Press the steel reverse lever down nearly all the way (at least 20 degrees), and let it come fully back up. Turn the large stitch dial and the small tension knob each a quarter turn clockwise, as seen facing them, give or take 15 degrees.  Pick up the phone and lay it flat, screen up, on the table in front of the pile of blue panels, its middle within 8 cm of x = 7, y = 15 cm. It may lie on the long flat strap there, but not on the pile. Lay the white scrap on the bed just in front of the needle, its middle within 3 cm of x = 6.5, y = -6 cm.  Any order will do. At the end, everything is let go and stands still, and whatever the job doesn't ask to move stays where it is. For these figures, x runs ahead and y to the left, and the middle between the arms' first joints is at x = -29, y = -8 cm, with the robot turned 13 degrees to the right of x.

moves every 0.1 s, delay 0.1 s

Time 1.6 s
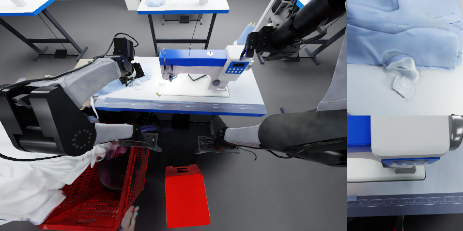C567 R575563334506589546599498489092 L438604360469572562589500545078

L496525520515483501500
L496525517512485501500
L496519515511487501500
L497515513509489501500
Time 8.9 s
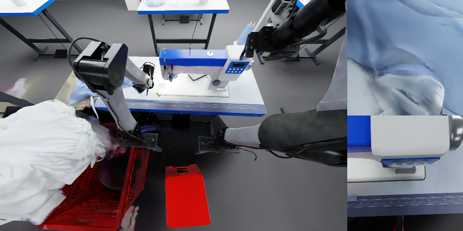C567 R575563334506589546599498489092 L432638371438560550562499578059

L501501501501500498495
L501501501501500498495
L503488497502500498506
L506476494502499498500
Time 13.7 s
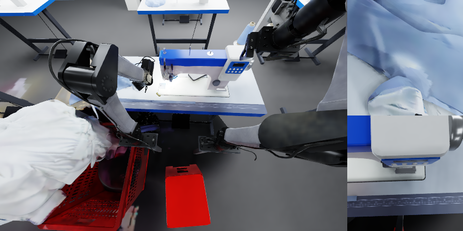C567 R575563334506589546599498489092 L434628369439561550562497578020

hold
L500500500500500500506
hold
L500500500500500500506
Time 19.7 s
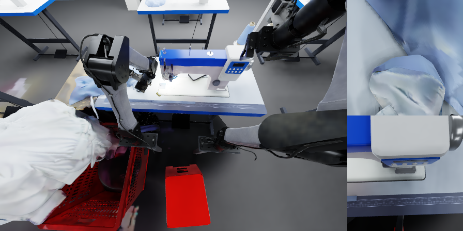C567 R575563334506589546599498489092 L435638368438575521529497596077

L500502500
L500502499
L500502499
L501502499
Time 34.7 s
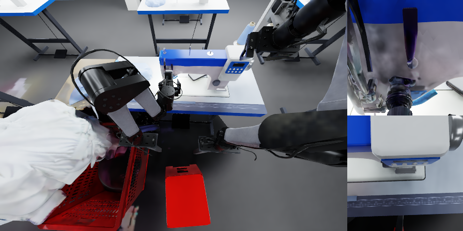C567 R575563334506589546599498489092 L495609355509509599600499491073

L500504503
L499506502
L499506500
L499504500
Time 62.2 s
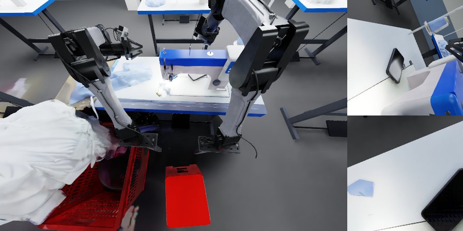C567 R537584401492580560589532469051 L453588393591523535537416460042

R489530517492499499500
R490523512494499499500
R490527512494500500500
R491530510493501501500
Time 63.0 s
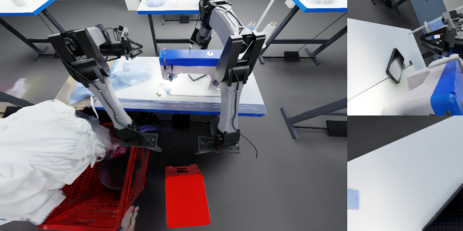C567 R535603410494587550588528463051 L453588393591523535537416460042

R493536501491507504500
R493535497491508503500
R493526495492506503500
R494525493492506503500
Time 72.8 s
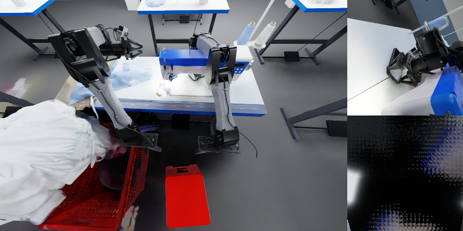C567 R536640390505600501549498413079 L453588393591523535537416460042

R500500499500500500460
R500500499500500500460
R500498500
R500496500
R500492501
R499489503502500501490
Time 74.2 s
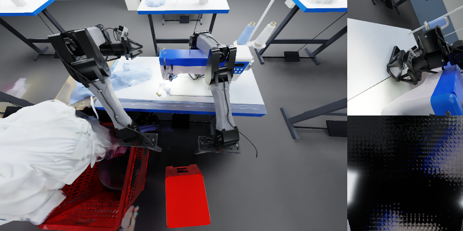C567 R536638392505600504549501413080 L453588393591523535537416460042

R500491496
R500494496
R500494498
R500494500
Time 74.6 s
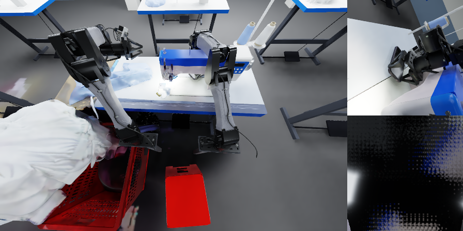C567 R536637391505600502549499413080 L453588393591523535537416460042

R499494501
R499495502
R499495502
R499496502
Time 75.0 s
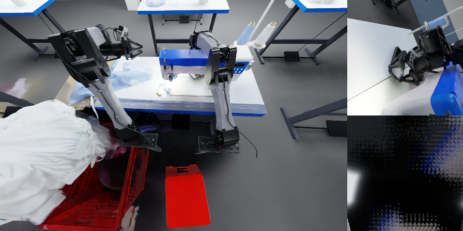C567 R536637390505600502549499413080 L453588393591523535537416460042

R499497501
R500497501
R499497501
R500497501
R500497501
R500497501
R500497501
R500497501
R500497501
R500497501
R498495510505493501490
R496493518509486501490
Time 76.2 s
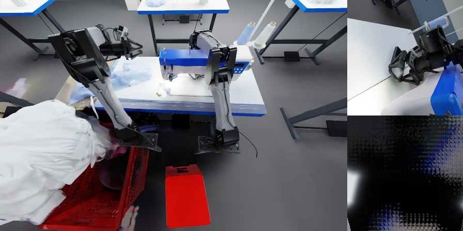C567 R536637391505600502550499413080 L453588393591523535537416460042

R496490525511480502490
R496488528513477502490
R496488529513476501490
R497486531514475501490
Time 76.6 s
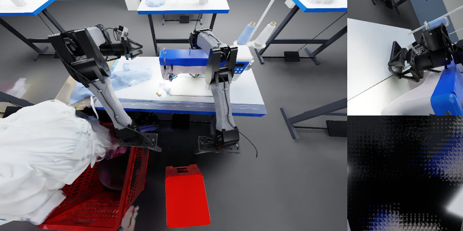C567 R534635395502600509565506424080 L453588393591523535537416460042

R497482532516475500490
R496479534517475500490
R496476533517475499490
R497474531517476499490
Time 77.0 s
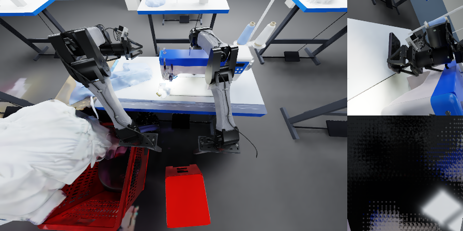C567 R533632400499598518580511442080 L453588393591523535537416460042

R498470529517476498490
R498464528517477497490
R497458524517477496490
R495455521517478496490
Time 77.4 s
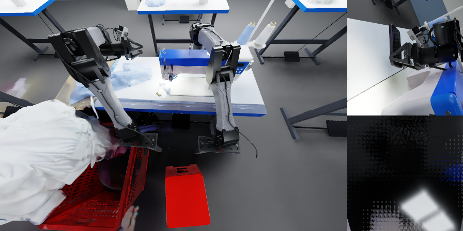C567 R532627404497597526591513461080 L453588393591523535537416460042

R493450517517479496490
R492447514517480497490
R489446508516481497490
R485449502514481496490
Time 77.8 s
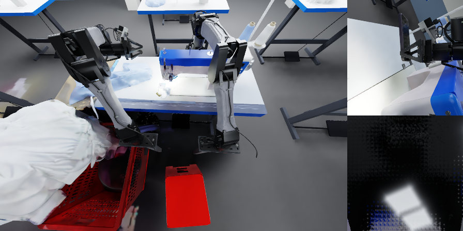C567 R531615405496594534596513477080 L453588393591523535537416460042

R481452496512482496490
R479454492510482496490
R479456486509483496490
R481454483508484497490
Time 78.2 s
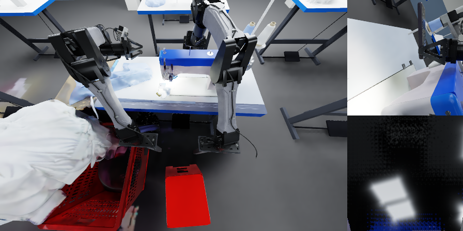C567 R526598401492590542599511495080 L453588393591523535537416460042

R480450480509484497490
R478448477509484497490
R474449474509483497490
R471449472510481497490
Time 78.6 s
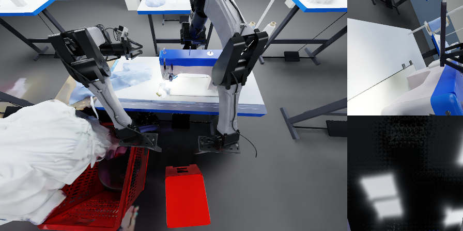C567 R521586393489589544599508508080 L453588393591523535537416460042

R471455472509481497490
R473460474509481497490
R476469476507483497490
R474474478507483498490
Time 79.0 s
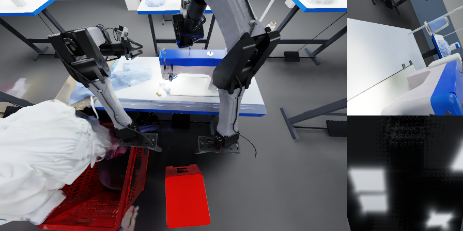C567 R512573381484588546596503527080 L453588393591523535537416460042

R471477479507483498490
R471480481507484499490
R468486479507484499490
R467490477506485500490
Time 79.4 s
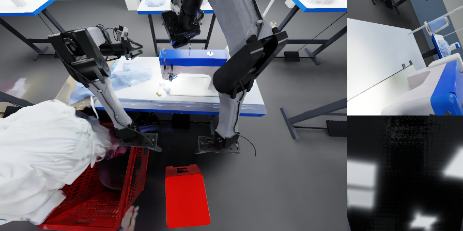C567 R505568373480587545592500540080 L453588394591523535537416460042

R468494480506486501490
R466498482506487501490
R467503483505488502490
R466505483504488502490
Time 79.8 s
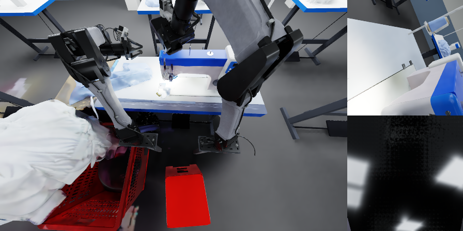C567 R498568361477589540585498552080 L453588394591523535537416460042

R464508484504488502490
R463510485504489503490
R463513485503489503490
R463516487502490502490
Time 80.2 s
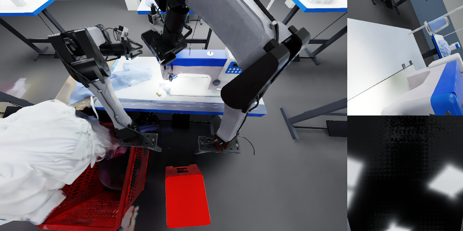C567 R490573350476591534579498562080 L453588394591523535537416460042

R462519490502490502490
R462521491502490502490
R462528493501491502490
R462532496501491501490
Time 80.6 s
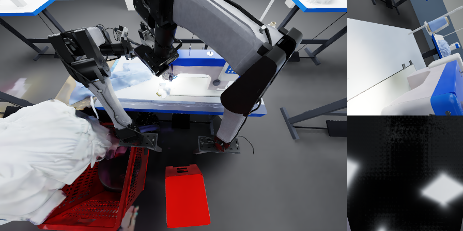C567 R483579342476593528572498570080 L453588394591523535537416460042

R461535499501492501490
R461540503500492500490
R461548507498493498490
R461556509497493496490
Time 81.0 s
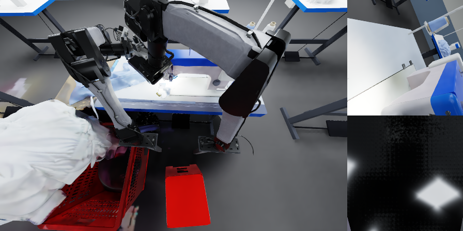C567 R476586337476594524566498575080 L453588394591523535537416460042

R463561508496493495490
R465560507496493495490
R467556507496494495490
R469556507496494495490
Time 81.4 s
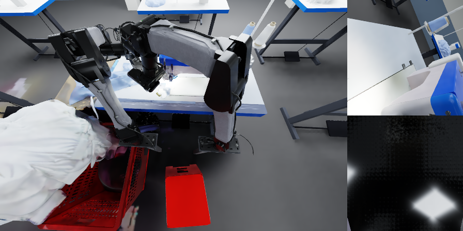C567 R469600337482597517562498578080 L453588394591523535537416460042

R469555507496494494490
R473547507497494496490
R473547507497494496490
R474550506496495495490
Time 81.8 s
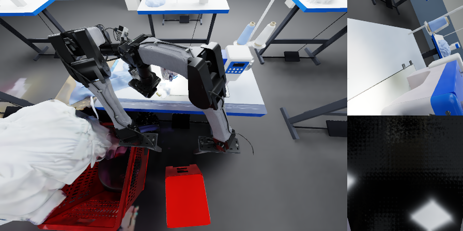C567 R463614337489599511558497581080 L453588394591523535537416460042

R477544506496495495490
R483546503495496493490
R488546500494496492490
R489545501494497491490
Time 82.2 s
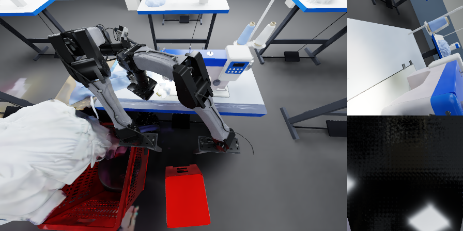C567 R458622339491599509557497582080 L453588394591523535537416460042

R491546501494497491490
R491541502496498494490
R492535501497498497490
R491529502499498499490
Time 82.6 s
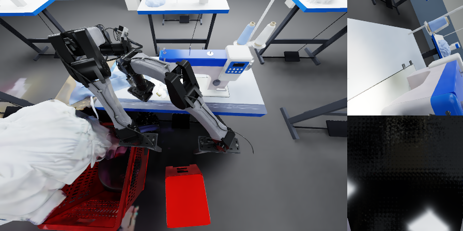C567 R454629341495600506556497583080 L453588394591523535537416460042

R488526504500498501490
R489526504
R490529503
R491532502
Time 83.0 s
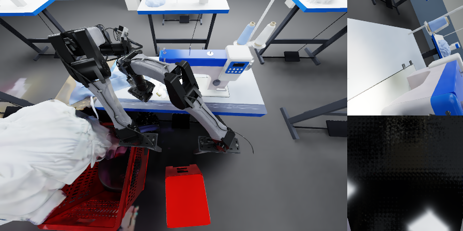C567 R454629341495600506556497583080 L453588394591523535537416460042

R492532502
R496533499498498497490
R500533496497498496490
R500533496496498495490
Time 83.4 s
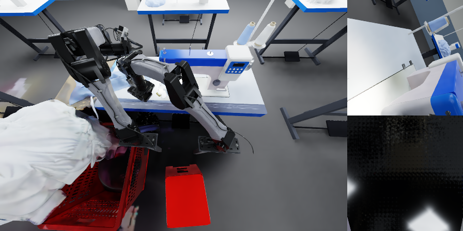C567 R453630342494600507556497583080 L453588394591523535537416460042

R500533496496498496490
R500532496497498496490
R498529497497498497490
R499529497497498496490
R499528496497498496490
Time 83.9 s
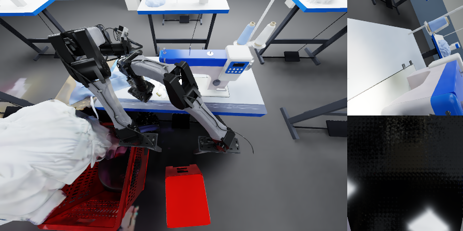C567 R453632342495600507556497583080 L453588394591523535537416460042

R499525497498498497490
R498515499
R497504501
R498501502
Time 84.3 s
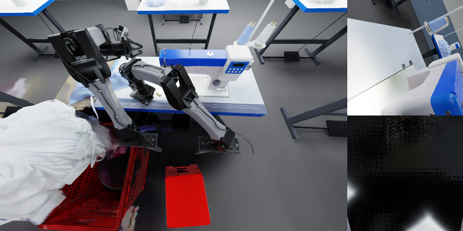C567 R453638341498600504554497584080 L453588394591523535537416460042

hold
hold
hold
hold
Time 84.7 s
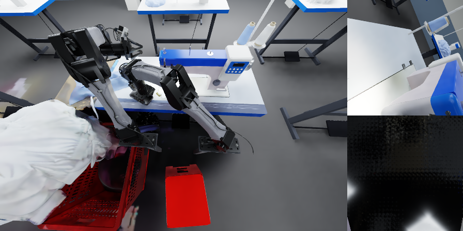C567 R453639341498600505554497584080 L453588394591523535537416460042

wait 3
R501498500
R501498500
R501498500499500500514
R501498500499500500512
R500498500500500500511
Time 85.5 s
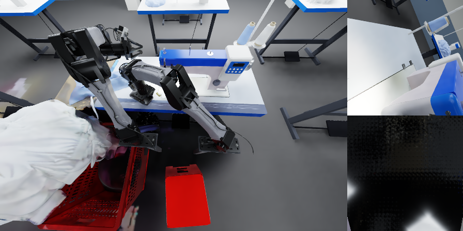C567 R453639341497600505554497584090 L453588394591523535537416460042

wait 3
R502492500
R503485499
R500473501503501505500
R497460504506502509500
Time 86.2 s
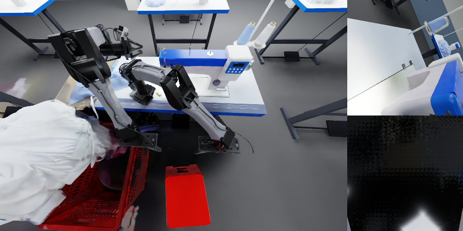C567 R453639341497600505554497584090 L453588394591523535537416460042

R509444499509503514500
R518436495510505517500
R528434490511506517500
R528434492511507519500
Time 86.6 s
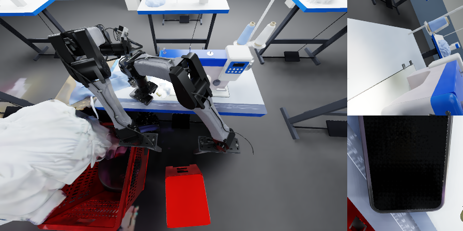C567 R460622335489599511554497584090 L453588394591523535537416460042

R528442494510507518500
R530449493509507515500
R525462493506506512500
R521472492504505509500
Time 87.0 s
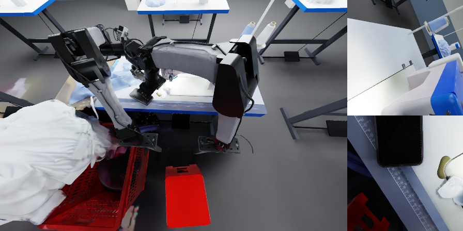C567 R471604331476595521558497582090 L453588394591523535537416460042

R512486497502505506500
R505495501500504504500
R500500504500504503500
R500501504500504503500
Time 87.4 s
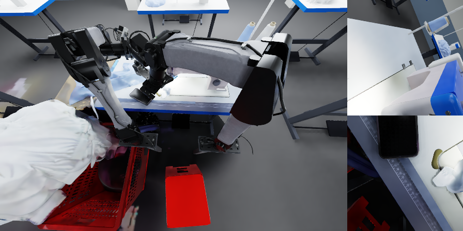C567 R474600329473594523558497581090 L453588394591523535537416460042

R500501504500504503500
R500501504500504503500
R500499503500503503500
R499497502500502503500
